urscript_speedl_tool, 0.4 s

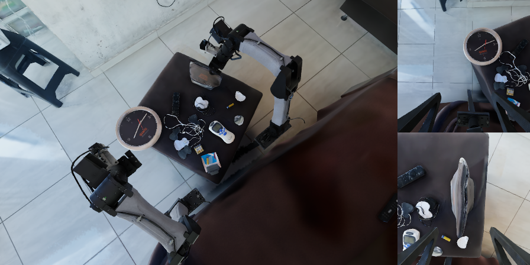R 84 794 556, -27 95 14, 47 0 88, 92. L -286 666 48, -29 90 34, 76 1 64, 92. Camera 963, 0 97 25, 100 0 0

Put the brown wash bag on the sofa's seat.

speedl(in_tool([-0.001, 0.000, -0.001, -0.02, 0.01, 0.01]), a=5) # right
rq_move(0) # right
speedl(in_tool([0.000, 0.000, 0.000, 0.00, 0.00, 0.00]), a=5) # left
rq_move(0) # left
